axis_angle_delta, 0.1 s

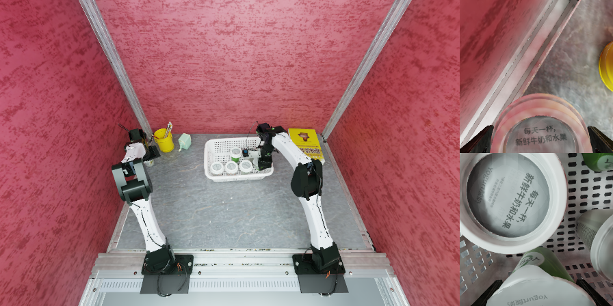R 464 -111 77, 5 13 -99, 100 -1 5, 69. L 512 516 56, 39 25 -89, 53 -85 0, 89. Camera -121 63 891, 63 -1 -78, 0 -100 1

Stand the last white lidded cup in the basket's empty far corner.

right position: -0.1 -0.2 -0.2; rotation: -0.64 0.65 -0.41 0.7; gripper: 6.7
left position: 0.5 0.1 -0.1; rotation: 0.52 -0.85 0.01 1.4; gripper: 8.2
